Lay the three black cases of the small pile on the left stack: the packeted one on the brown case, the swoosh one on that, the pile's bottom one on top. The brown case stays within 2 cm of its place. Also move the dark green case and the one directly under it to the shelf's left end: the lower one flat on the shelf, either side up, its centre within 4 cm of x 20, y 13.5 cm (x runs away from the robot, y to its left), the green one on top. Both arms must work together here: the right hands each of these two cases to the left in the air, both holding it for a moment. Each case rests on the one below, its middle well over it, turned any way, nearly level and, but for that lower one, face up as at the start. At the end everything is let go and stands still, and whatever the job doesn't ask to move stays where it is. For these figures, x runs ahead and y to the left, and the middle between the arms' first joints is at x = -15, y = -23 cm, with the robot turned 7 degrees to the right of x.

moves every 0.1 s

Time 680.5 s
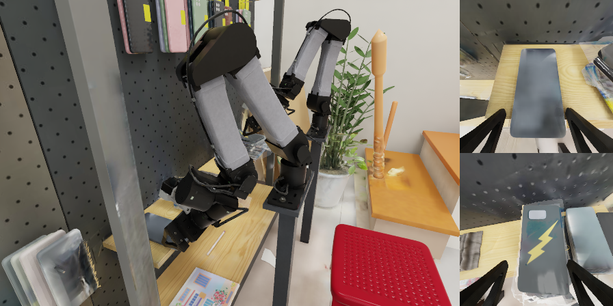C523 R520586501441571538558505581091 L463608377431566531542502591092

R505513501501500494500 L508471504501508498500
R504511501501500495500 L514481509503509495500
R503510500501500496500 L517488509504509494500
R503509500501500496500 L514491508504508494500
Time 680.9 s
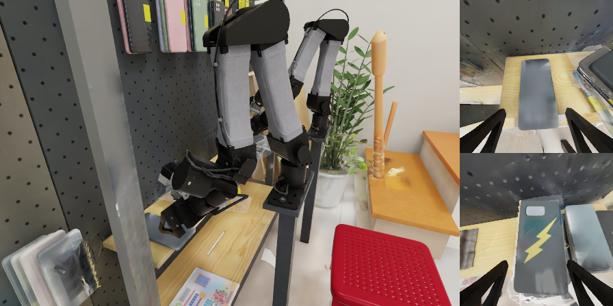C523 R521588501443573539558503581091 L465601378433566535549503587092

R503509500501500496500 L511491506503507495500
R503509500501500496500 L509490505503506497500
R504510500501500496500 L508490505503506497500
R504509500501500496500 L507490504503506498500
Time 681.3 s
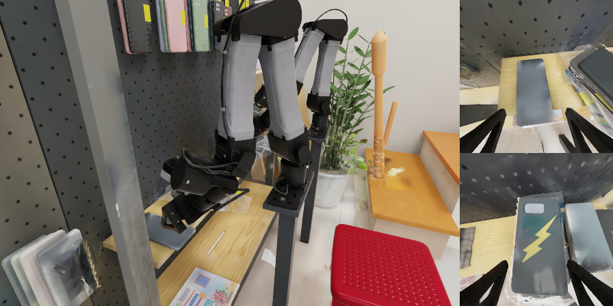C523 R522589502444573539558501581091 L466598378437567539554501584092

R504509501501500496500 L506489504502506498500
R503509501501500496500 L505490503502505499500
R503509501501500496500 L505492503502503499500
R503507501501500497500 L504495502502502499500
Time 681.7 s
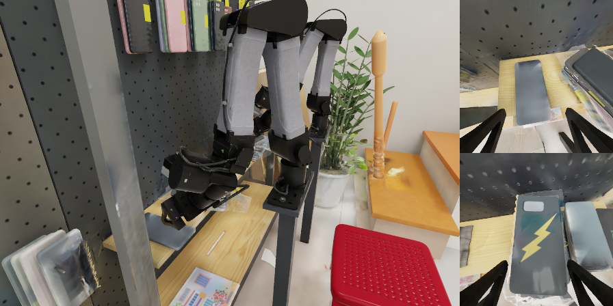C523 R522590502445574539558500581091 L467597379439567542557501582092

R502506500 L503495501
R502506500 L502495501
R502506500 L502494500
R501504500 L501495500
